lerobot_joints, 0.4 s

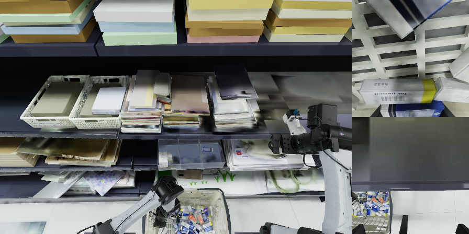R joints -14 76 97 -84 -6 -12, 272 -360 298, 46 0 -89, -2 -100 0, 95. L joints -50 188 85 1 -8 44, 164 148 -410, -3 26 -97, -99 10 5, 56. Camera -83 35 882, 65 0 -76, 0 -100 0
{"right_j1.pos": -13.8, "right_j2.pos": 76.4, "right_j3.pos": 96.7, "right_j4.pos": -83.6, "right_j5.pos": -5.8, "right_j6.pos": -11.6, "right_grip.pos": 100, "left_j1.pos": -50.5, "left_j2.pos": 187.9, "left_j3.pos": 84.6, "left_j4.pos": 0.9, "left_j5.pos": -8.1, "left_j6.pos": 44.1, "left_grip.pos": 59}

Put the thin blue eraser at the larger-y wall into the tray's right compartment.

{"right_j1.pos": -13.8, "right_j2.pos": 76.4, "right_j3.pos": 96.7, "right_j4.pos": -83.6, "right_j5.pos": -5.8, "right_j6.pos": -11.6, "right_grip.pos": 100, "left_j1.pos": -54.4, "left_j2.pos": 172.5, "left_j3.pos": 74.4, "left_j4.pos": -4.4, "left_j5.pos": -7.7, "left_j6.pos": 39.7, "left_grip.pos": 47}
